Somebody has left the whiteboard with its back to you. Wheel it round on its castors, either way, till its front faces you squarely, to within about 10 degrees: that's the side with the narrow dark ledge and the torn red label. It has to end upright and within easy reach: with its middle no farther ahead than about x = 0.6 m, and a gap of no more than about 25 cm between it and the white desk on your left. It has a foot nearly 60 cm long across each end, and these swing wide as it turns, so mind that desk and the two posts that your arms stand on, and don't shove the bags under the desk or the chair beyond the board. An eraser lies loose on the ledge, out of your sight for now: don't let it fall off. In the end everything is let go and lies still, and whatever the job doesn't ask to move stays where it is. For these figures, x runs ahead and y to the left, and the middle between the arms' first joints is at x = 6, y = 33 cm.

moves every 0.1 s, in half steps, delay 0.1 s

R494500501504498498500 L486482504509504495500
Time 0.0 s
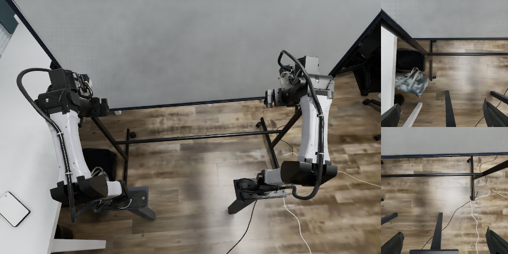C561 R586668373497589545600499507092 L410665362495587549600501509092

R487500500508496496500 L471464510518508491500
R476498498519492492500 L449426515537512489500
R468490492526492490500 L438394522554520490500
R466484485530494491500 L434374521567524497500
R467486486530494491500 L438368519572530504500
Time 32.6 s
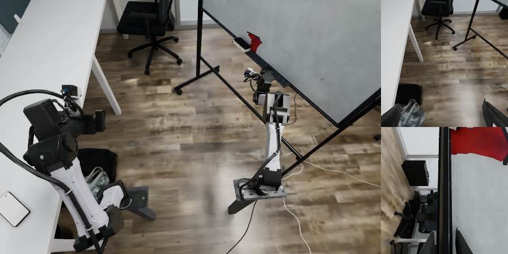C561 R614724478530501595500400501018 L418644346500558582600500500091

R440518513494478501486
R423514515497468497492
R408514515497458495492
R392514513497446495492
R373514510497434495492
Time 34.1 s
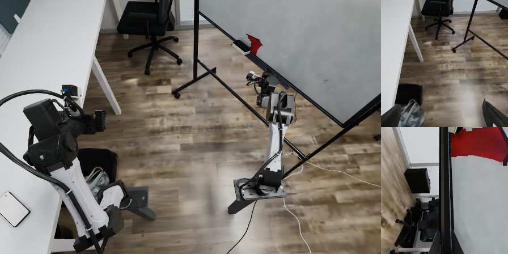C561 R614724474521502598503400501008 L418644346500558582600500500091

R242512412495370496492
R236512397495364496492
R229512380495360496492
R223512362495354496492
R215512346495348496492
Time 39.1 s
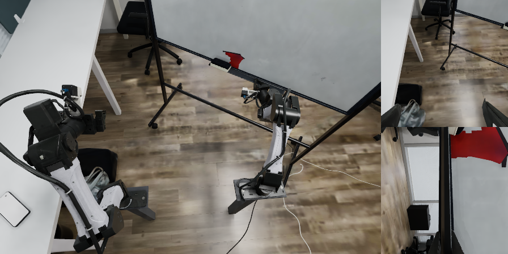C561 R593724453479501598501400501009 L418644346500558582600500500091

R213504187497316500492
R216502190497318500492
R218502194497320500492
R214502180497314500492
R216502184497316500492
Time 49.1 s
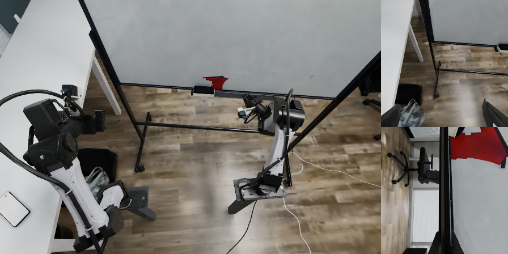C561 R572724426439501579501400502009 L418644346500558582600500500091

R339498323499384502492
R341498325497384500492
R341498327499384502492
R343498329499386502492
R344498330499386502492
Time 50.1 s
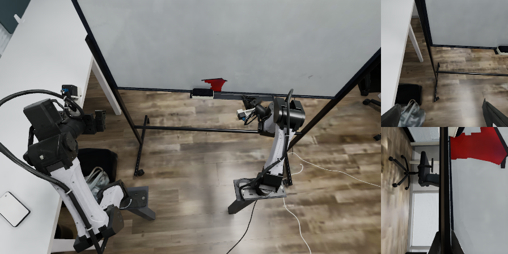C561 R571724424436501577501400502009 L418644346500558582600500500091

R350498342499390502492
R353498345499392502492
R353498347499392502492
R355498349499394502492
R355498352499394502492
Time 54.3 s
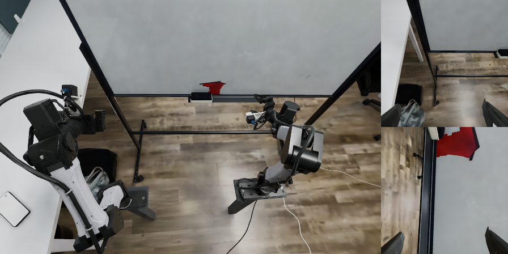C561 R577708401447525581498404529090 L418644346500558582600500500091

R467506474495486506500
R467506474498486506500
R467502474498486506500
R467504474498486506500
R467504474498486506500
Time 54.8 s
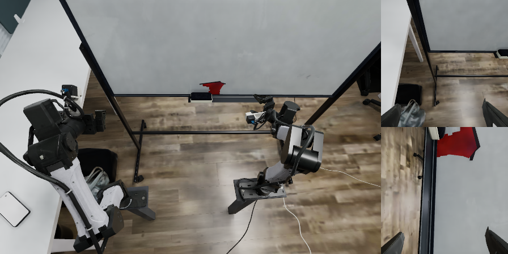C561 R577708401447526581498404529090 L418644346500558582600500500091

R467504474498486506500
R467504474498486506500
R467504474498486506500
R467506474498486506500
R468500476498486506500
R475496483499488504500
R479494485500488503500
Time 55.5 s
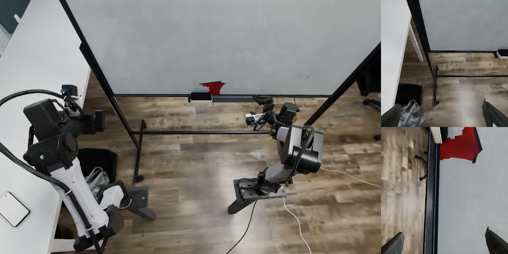C561 R576709400445526580498405530090 L418644346500558582600500500091

R477496487500490503500
R477496487500490503500
R479496488500490503500
R480496489500490503500
R479496488500490503500
R479496488500490503500
R479496488500490503500
R480496489500490503500
R479496488500490503500
R483496489500492503500
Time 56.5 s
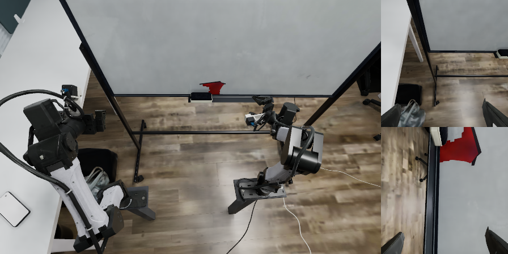C561 R576709399444526579498405531090 L418644346500558582600500500091

R485498490500492503500
R485498490500494503500
R486500491500494503500
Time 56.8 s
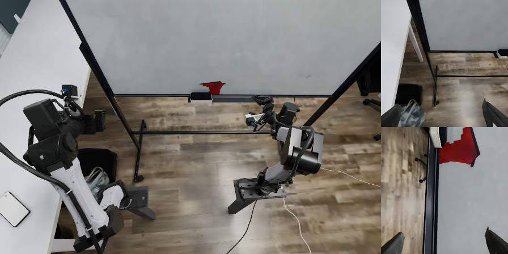C561 R575709399443526578498405530090 L418644346500558582600500500091

done
